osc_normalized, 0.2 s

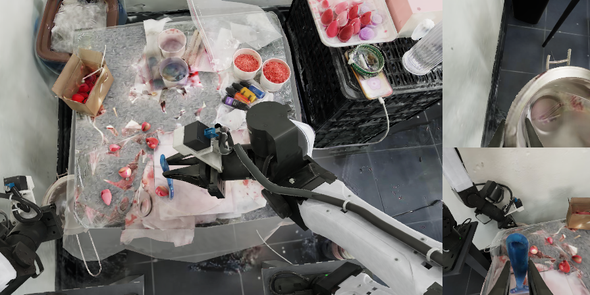R 241 46 167, 7 96 -26, 98 -11 -16, 17. L 221 346 -51, 58 6 -82, 14 -99 2, 19. Camera 118 1 682, 28 -8 -96, -10 -99 5

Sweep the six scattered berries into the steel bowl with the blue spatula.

[0.007, 0.127, 0.000, 0.009, -0.003, 0.000, 1.00, 0.000, 0.000, 0.000, 0.000, 0.000, 0.000, 0.99]
